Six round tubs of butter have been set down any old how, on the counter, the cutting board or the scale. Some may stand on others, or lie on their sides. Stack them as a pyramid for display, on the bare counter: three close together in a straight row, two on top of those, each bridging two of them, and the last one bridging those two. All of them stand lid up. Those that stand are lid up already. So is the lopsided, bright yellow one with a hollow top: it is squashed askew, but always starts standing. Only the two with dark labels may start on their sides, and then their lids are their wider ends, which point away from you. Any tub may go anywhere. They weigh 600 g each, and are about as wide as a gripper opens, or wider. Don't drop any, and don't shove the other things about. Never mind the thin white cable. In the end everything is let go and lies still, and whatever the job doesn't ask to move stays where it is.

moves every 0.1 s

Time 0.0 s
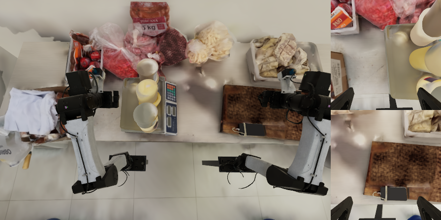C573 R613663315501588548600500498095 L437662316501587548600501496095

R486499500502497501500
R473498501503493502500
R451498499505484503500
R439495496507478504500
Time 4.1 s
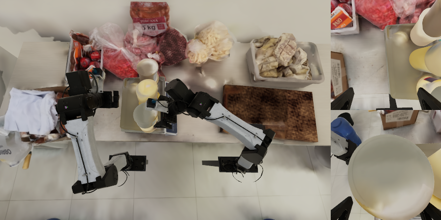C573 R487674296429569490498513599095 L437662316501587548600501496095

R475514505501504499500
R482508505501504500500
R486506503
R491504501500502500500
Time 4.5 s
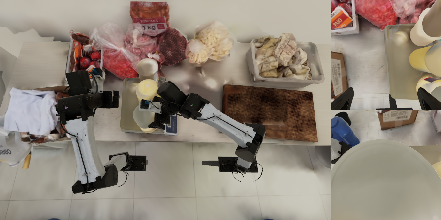C573 R481678297429570491500512599095 L437662316501587548600501496095

R495504501
R496503501
R497503501
R497504501
R497503501
R497503501
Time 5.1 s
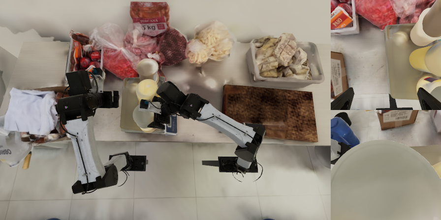C573 R481678297429570491500512599095 L437662316501587548600501496095

R497503501
R497503501
R498503501
R499503500
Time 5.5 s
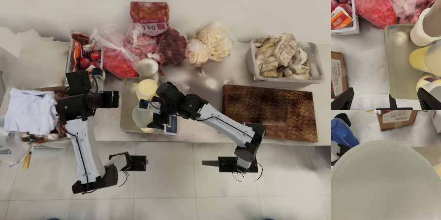C573 R480678297428569492501512599095 L437662316501587548600501496095

R500503500
R501503500
R501503500
R501503500
R501503500
R501503500
R501503500
R501503500
R501503500
R501502500
R501503500
R501502500
R501502500
R501502500
R501502500
R501502500
R501502500499500499483
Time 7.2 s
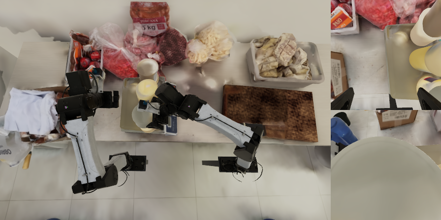C573 R480679297429570492501513599095 L437662316501587548600501496095

R502497500500500500483
R503493501500500501486
R503493501500500501486
R502493501500500501486
R502493500
R502494499
R501494499
R501494499
R501494499
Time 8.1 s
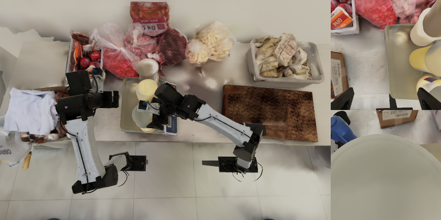C573 R480680297430571491501513599093 L437662316501587548600501496095

R501494499
R500494499
R500494500
R500495500
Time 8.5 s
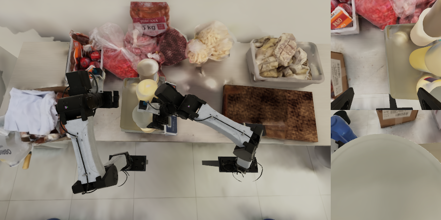C573 R480680297430571491501513599093 L437662316501587548600501496095

R499495500
R499495500
R499495500
R499495500
R499495500
R499495500
R499495500
R499495500
R499495500
R499495500
R499495500
R499495500
R499496500
R499496500
R499496500
R499496500
R499488500
R500479500502500502490
R499460505504502506490
